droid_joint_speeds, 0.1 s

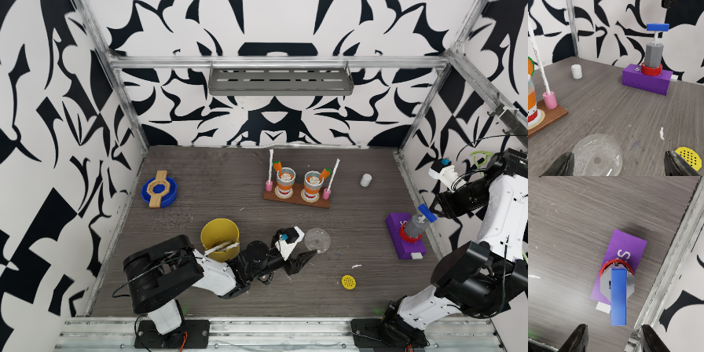R joints -37 90 98 -87 -17 -57, 268 -443 244, 34 12 -93, 37 -93 1, 39. L joints -63 95 27 64 0 -1, 206 -75 145, 47 -87 -11, -88 -48 1, 64. Camera -151 59 883, 64 -1 -77, -1 -100 1

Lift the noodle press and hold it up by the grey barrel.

[0.01, -0.05, -0.47, 0.58, -0.04, 0.07, 0.59, 0.00, 0.00, 0.00, 0.00, 0.00, 0.00, 0.28]
